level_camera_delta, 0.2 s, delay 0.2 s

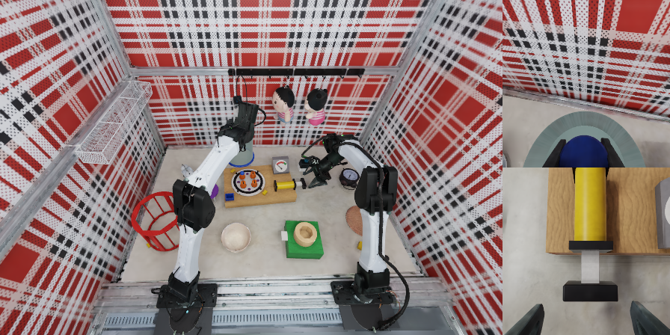R 266 737 578, -52 85 -6, -13 0 99, 75. L -53 517 699, -19 43 88, 98 -1 21, 31. Camera 837, 0 75 66, 100 -1 0

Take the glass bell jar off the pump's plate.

R500500500500500500501 L467530560496525501489
